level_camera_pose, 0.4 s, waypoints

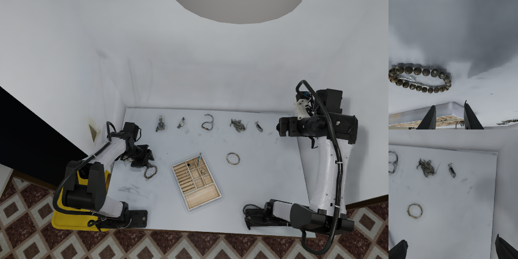R 348 673 369, -3 88 47, 100 2 4, 92. L -207 936 327, 42 91 -4, 13 -1 99, 28. Camera 980, -1 88 47, 100 1 0
R587668342497588547600502504092 L448734332542591496513499599028

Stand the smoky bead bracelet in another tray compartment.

L449736331542591495514499599028
